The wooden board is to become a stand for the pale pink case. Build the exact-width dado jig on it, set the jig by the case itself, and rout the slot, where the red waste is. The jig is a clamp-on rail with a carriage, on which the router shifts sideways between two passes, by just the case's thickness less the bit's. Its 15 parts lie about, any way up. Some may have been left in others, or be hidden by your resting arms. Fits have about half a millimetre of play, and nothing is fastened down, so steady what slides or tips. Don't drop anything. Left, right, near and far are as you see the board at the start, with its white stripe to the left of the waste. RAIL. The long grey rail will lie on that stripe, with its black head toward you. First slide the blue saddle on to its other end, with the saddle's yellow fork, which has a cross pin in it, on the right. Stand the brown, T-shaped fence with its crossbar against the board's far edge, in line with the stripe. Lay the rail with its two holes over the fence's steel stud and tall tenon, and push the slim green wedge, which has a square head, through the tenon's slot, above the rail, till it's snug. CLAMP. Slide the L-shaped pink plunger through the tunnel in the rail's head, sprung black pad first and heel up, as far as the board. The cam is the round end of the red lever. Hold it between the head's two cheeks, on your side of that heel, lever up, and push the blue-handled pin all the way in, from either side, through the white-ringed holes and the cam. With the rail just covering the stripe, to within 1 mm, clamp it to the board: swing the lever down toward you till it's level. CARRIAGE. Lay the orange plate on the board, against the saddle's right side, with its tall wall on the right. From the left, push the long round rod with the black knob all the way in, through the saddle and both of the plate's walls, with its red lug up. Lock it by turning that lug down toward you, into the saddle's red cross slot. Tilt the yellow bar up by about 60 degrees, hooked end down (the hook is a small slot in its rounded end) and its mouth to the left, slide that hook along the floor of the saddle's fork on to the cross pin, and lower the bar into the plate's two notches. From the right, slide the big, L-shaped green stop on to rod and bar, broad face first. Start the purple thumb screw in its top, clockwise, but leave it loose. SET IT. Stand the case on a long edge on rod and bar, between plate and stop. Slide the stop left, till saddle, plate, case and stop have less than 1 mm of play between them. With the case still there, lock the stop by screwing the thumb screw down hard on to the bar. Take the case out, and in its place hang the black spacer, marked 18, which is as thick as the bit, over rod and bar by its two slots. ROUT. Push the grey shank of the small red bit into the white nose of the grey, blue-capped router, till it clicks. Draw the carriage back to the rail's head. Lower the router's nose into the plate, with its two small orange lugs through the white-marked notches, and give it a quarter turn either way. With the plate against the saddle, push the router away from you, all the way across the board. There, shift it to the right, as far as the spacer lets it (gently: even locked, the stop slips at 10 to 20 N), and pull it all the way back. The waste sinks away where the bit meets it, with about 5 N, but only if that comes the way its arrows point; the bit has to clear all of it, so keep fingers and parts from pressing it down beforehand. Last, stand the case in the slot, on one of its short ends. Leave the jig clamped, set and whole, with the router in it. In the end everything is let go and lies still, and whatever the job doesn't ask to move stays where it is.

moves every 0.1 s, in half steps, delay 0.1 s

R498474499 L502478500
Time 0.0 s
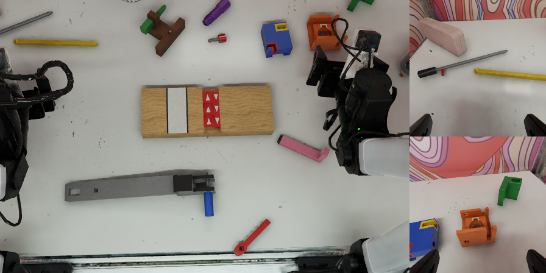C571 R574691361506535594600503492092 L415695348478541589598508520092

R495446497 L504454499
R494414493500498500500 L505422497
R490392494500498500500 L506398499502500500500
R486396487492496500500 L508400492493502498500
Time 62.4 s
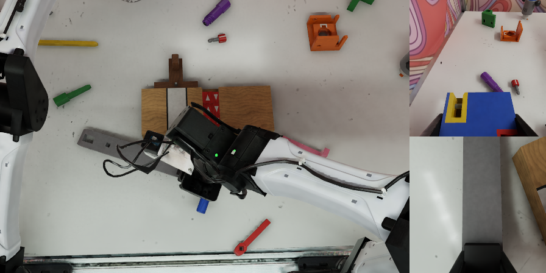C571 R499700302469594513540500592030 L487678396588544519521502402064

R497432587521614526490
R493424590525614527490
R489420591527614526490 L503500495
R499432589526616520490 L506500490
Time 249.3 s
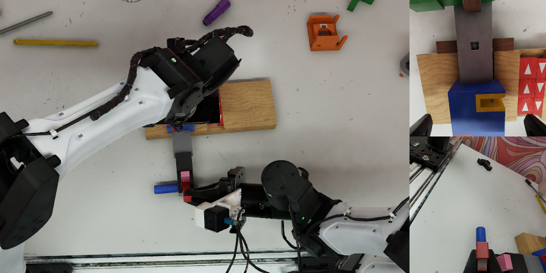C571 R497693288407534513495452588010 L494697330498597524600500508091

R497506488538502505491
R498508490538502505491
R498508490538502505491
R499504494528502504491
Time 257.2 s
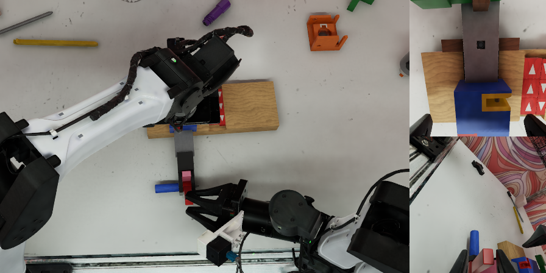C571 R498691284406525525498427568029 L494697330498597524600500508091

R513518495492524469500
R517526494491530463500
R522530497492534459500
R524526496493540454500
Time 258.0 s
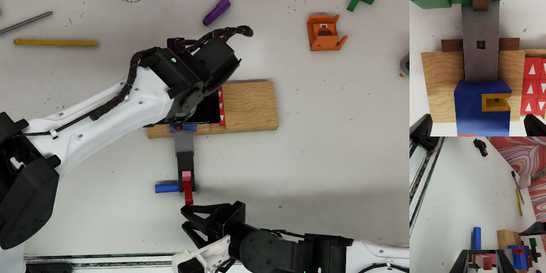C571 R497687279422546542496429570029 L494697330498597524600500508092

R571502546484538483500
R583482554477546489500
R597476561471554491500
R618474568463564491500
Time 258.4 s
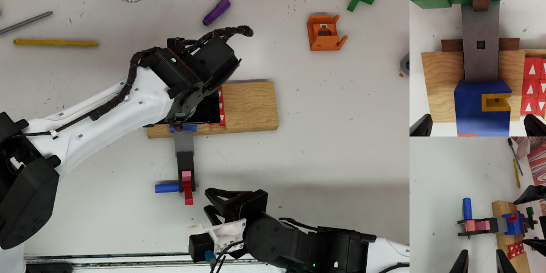C571 R506687286433554552504433574029 L494697330498597524600500508092

R630478569456568490500
R637482565451570492500 L503496481494502499500
R638484557448570496500 L505494462487504497500
R632484550445568503500 L508490438478504495500
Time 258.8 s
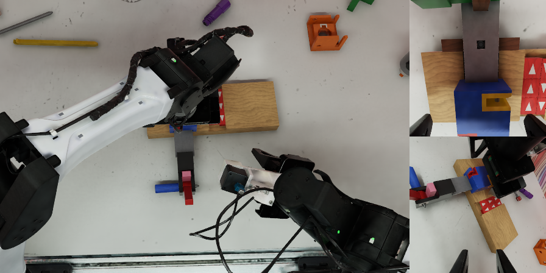C571 R527678303460564565539447576029 L494697329498597524600500508092

R624482546445566509500 L508484422474502494500
R616480544446566515500 L511476394466502494460
R609478541448566521500 L510474374457502494460
R603474541453566528500 L507472352448500496460
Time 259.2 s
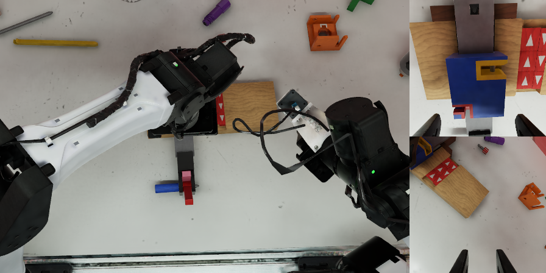C571 R550672317485578561572466561029 L496695320501599513600498507063

R599470542457568533500 L504472340442498500481
R595466543462570536500 L503470335439494503490
R593466545462572538500 L504466330437492505500
R555480522472548529500 L499472379454492505500
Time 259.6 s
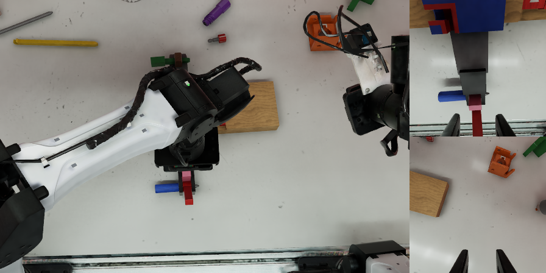C571 R568667327496586550592485535029 L498692302503600492600498506034

R517496496482524521500 L496476425470492503500
R488506476489506513500 L493482463484494502500
R484504477492500510500 L493484481490494502500
R487500482494500508500 L492486485492496502500
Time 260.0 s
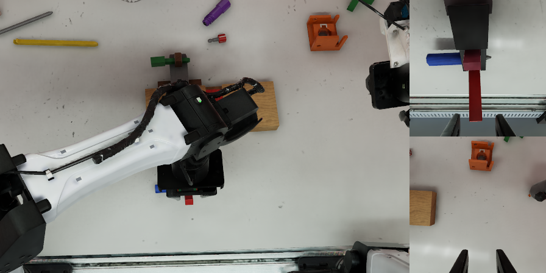C571 R577664332497590543599497514029 L499690288501597476600501507034

R488500486496498507500 L492486485494496501500
R491498490 L495488489
R495496495 L496492493
R497494497 L499498496
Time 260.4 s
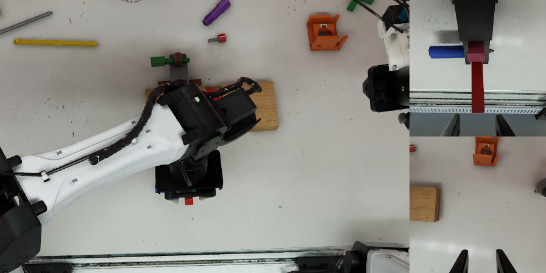C571 R576665330494591540599500515029 L499688287501596474600501509034

R500494500 L500500498
R500496502
R500498502
R503498503
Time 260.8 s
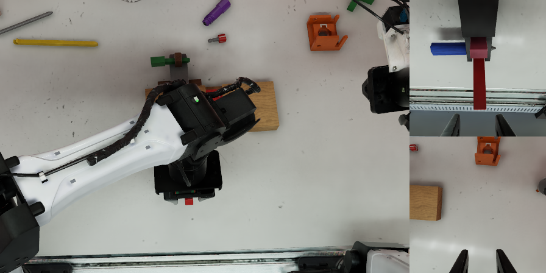C571 R575665330493591540599501515029 L498688286501596473600501509034

R503498503
R501498504
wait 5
L500510502494500499500
L499518504487500499500
L500526502481500498500
L500534500480500501500
L499536496480502501500
L500534492480504501500
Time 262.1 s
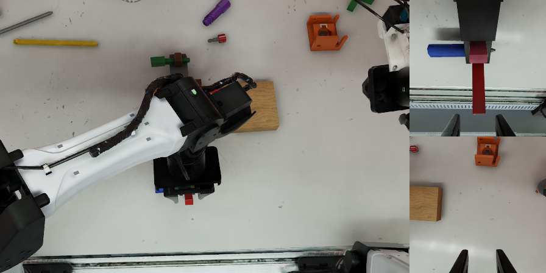C571 R575664330493591540599501515029 L499689287503595468599500511034

L498532492480504501500
L499534494480504501500
L496536493478502501500
L496528493484502502500
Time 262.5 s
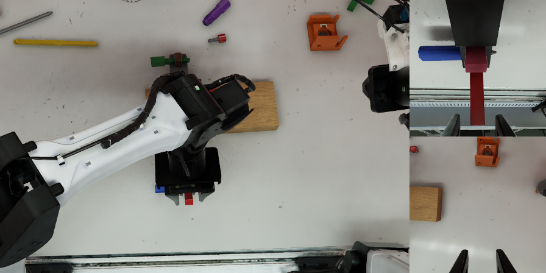C571 R575664330493591541599501515029 L499692287504592461599500510034

L496522493488502503500
L496518493490502502500
L495518495491502504500
L495518495493502504500
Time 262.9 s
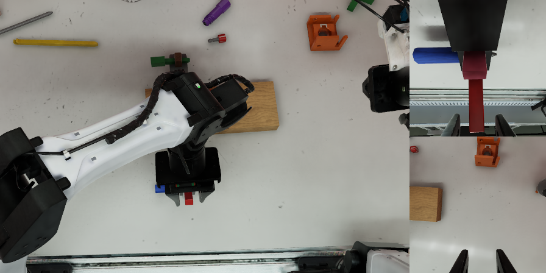C571 R575664330493591541599501515029 L499693286505591458599500510034

L495518495493502504500
L493516496493502504500
L493510498
L495506497
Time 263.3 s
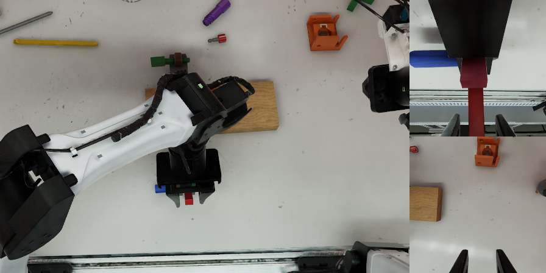C571 R575664330493591541599501515029 L499695286503590456600501509034

L495502497
L497500497
hold
hold
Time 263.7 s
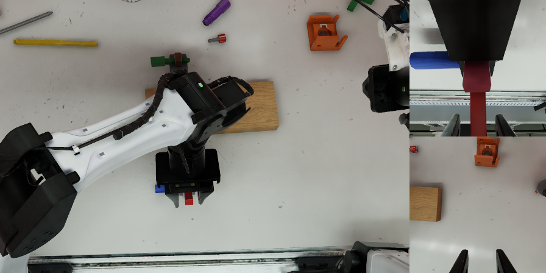C571 R575664330493591541599501515029 L499695286503589455600501509034

L500502498500500500466
L500502498500500500466
L500502498500500500487
L500502498500500500488
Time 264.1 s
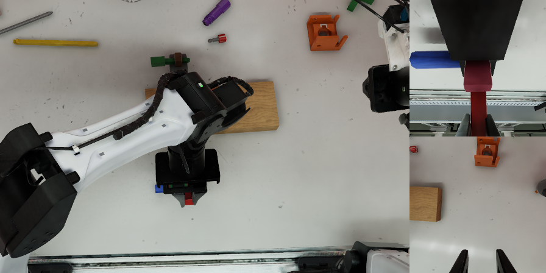C571 R575664330493591541599501515029 L499695286503589455600502509013

L500502498500500500488
L500502498500500500488
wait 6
L501504496511500501490
L501506489519502502490
L501512489532500503490
L503514489538500505490
L503518489545498506490
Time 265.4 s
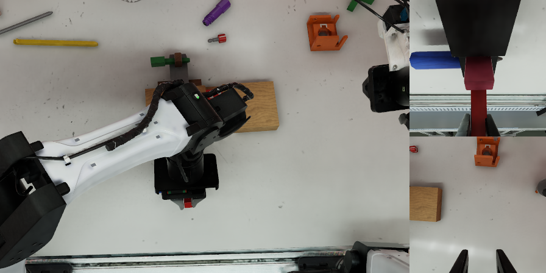C571 R575664330493591541599501515029 L498696285503593463600500509013

L503520489549498507490
L503522489553496506490
L504524491553496506490
L504524493553496506490
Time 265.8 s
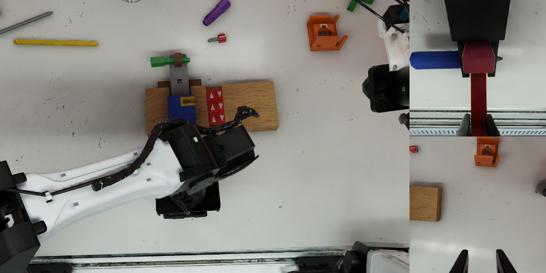C571 R575664330493591541599501515029 L499699283501599488600500508013

L503524495553496506490
L503524497553496506490
L504524499552496504490
L502516501535496502490
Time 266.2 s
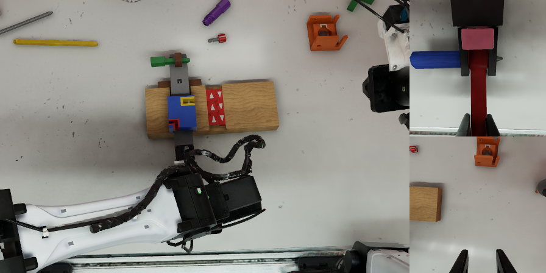C571 R575664330493591541599501515029 L499703281498599516600501509013

L502516501533498502490
L503514503531498501490
L503516503533498502490
L501516504533498502490
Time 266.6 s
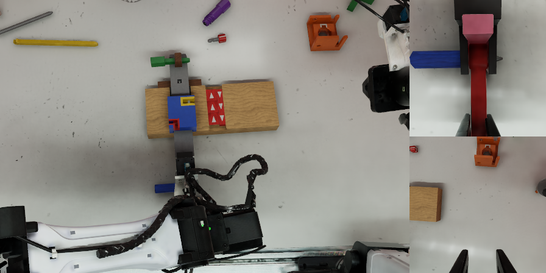C571 R575664330493591541599501515029 L499706281497594534600500509013

L501516506536496504490
L503516505536496504490
L503512505525498502490
L503506505515498501490
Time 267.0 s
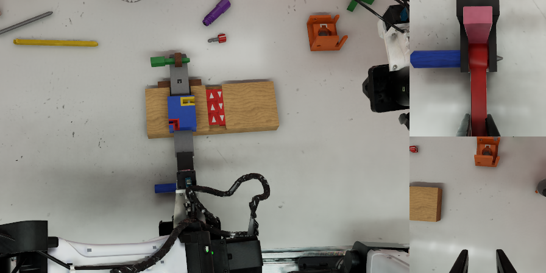C571 R575664330493591541599501515029 L499708281496587549600500509013

L503502503506498501490
hold
hold
hold
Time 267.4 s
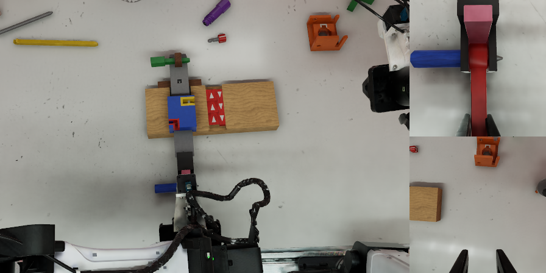C571 R575664330493591541599501515029 L499708281496585552600500509014

hold
hold
hold
hold
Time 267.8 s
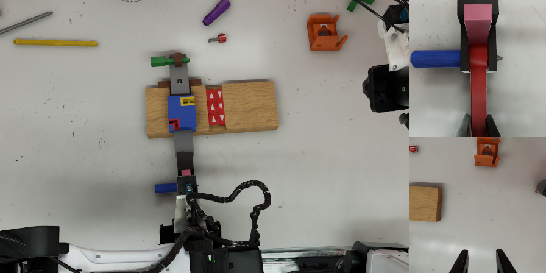C571 R575664330493591541599501515029 L499709281495584553600500509013

hold
hold
hold
L504498499500500498521
L504498499500500498521
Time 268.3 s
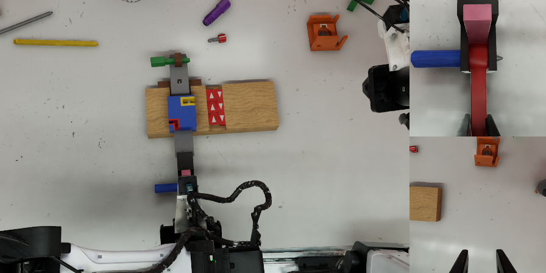C571 R575664330493591541599501515029 L499709281494584553600501509015

L502498500500500498517
L503492503
L503488505
L503488505
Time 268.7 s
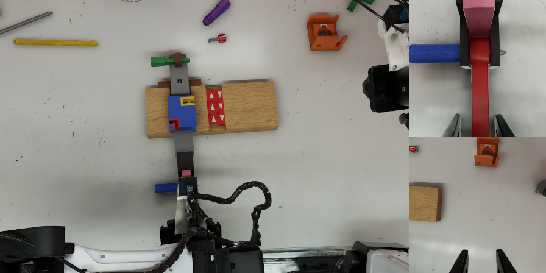C571 R575664330493591541599501515029 L498710280494586551600502509033

L505474497
L505460488
L505442478
L507426469505498495500
L501440479503498495500
L494460493
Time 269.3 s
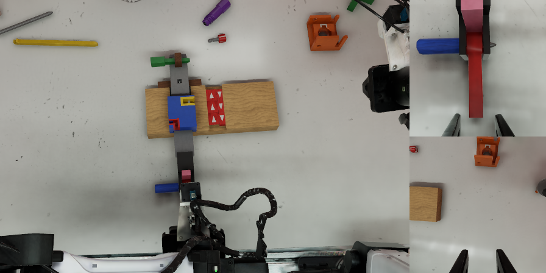C571 R575664330493591541599501515029 L500704276496586552600500508033

L488480503
L491486506
L496486507
L498486507
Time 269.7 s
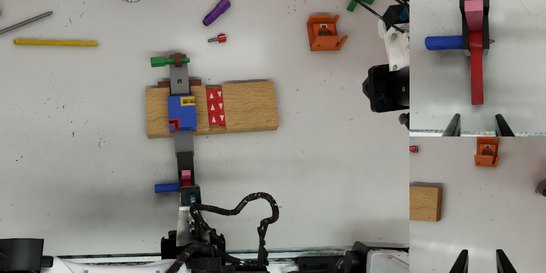C571 R575664330493591541599501515029 L500702275495585552600501508033

L499486506
L501488506
L503492505
L503496503
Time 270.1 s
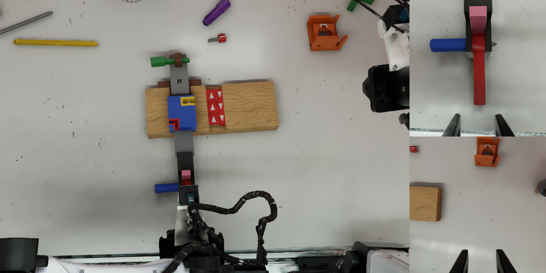C571 R575664330493591541599501515029 L499701275495585552600500509033

hold
hold
hold
L498480519498498500527
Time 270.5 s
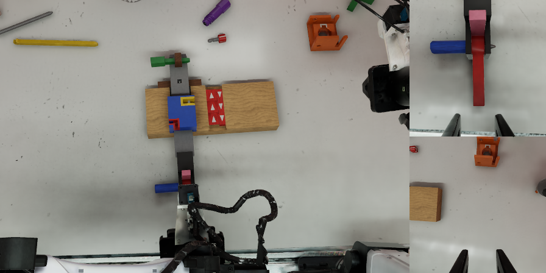C571 R575664330493591541599501515029 L499700275495585553600500509033

L497460538497498503527
L494452569491496504515
L492456586483500508500
L488474604474504511500
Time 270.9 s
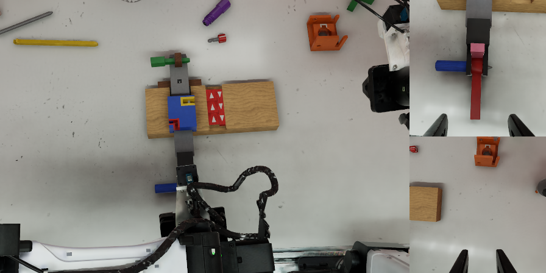C571 R575664330493591541599501515029 L500694284494585552599498515060

L488486610468508512500
L492500617463514509500
L496514618461518508500
L501534613462522503500
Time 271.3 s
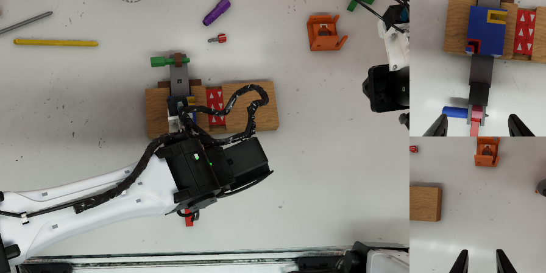C571 R575664330493591541599501515029 L497687307491590542598499522060

L504544608465524498500
L509548588470524497500
L516548574476522494500
L520554547482520494500
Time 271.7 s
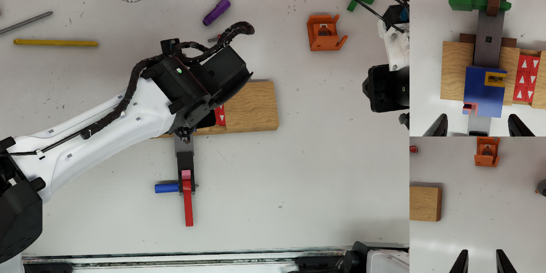C571 R575664330493591541599501515029 L494689328493595531598501520060

L521558528486518495500
L521550511489516497500
L524538504493514496500
L523530503495510495500
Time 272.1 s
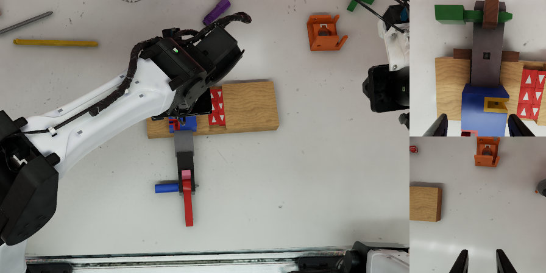C571 R575664330493591541599501515029 L493693332494596526599502515060

L521526503495508495500
L519526502495508495500
L519526502495506497500
L517524502497506497500
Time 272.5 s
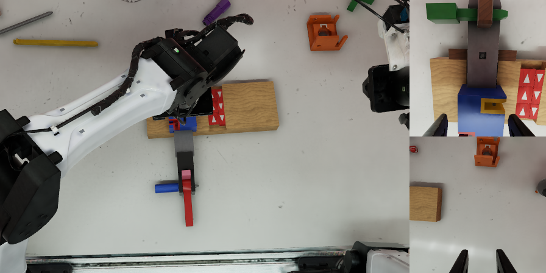C571 R575664330493591541599501515029 L495694333496597526599501513060

L511516501
L506506501
hold
hold
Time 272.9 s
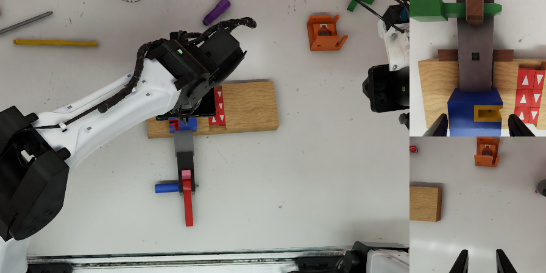C571 R575664330493591541599501515029 L496697333497597524599501511060

L503494503
L502486508503500495500
L495476522504504493500
L490464533506508492500
L467450566508516492470
L448438591511524493470
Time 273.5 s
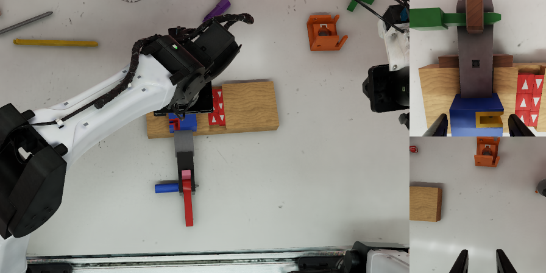C571 R575664330493591541599501515030 L495696336499597524600499509056

L422434612512532497480
L405426633516536498480
L397424632518542500480
L398424622518548500490
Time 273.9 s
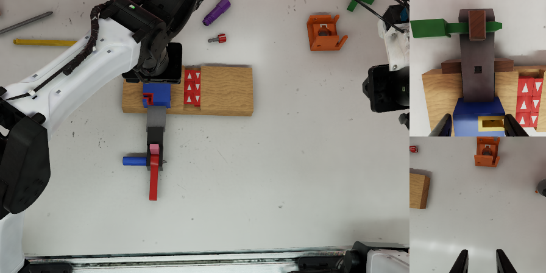C571 R575664330493591541599501515030 L480695351501597523600499497051

L399430607516552498490
L400436595516554498490
L395444585516554496490
L390446579516552498490
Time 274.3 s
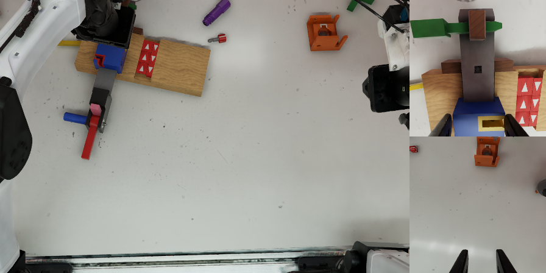C571 R575664330493591541599501515030 L459693368504597523598502479051

L383452570516550500490
L380456564516550500490
L379466550515548502490
L377474543513546503490
